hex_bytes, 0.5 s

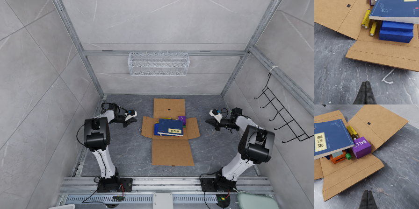R 364 775 488, -75 51 42, 51 3 86, 0. L -157 816 517, 80 55 23, 21 10 -97, 0. Camera 889, 1 77 64, 100 -1 0

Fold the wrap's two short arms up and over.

6AB8008997EA784808FFF7FB80680480B809806FFF
